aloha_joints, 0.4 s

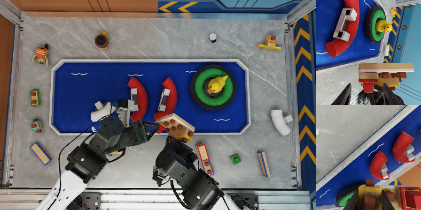R joints 52 82 59 -41 15 -96, 247 -66 131, 48 18 -86, 48 77 43, 31. L joints -35 85 57 -13 28 -66, 293 8 168, 28 -76 -59, 17 -56 81, 49. Camera 301 -10 860, 10 -1 -100, 1 -100 1
[-0.611, 1.491, 0.991, -0.234, 0.488, -1.144, 0.53, 0.902, 1.431, 1.037, -0.716, 0.268, -1.674, 0.33]

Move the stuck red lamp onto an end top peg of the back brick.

[-0.641, 1.536, 0.998, -0.191, 0.469, -1.164, 0.52, 0.902, 1.431, 1.037, -0.716, 0.268, -1.675, 0.00]
